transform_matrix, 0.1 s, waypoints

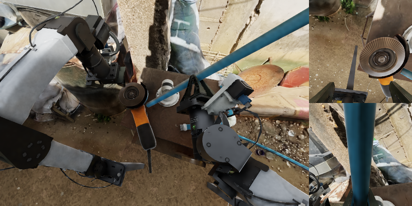R 305 8 287, 96 27 3, 23 -76 -60, 20. L 306 303 171, 1 -1 -100, 22 -98 1, 86. Camera 94 23 615, 35 21 -91, 25 -96 -13
right matrix: 0.145 0.232 0.962 0.305 -0.586 -0.763 0.273 0.008 0.798 -0.603 0.025 0.287; gripper: 0.020
left matrix: 0.976 0.217 0.014 0.306 0.217 -0.976 -0.005 0.303 0.013 0.008 -1.000 0.171; gripper: 0.086

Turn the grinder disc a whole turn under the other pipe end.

right matrix: 0.198 0.242 0.950 0.328 -0.658 -0.686 0.312 -0.001 0.727 -0.687 0.023 0.348; gripper: 0.000
left matrix: 0.964 0.196 0.180 0.291 0.201 -0.979 -0.010 0.332 0.174 0.046 -0.984 0.230
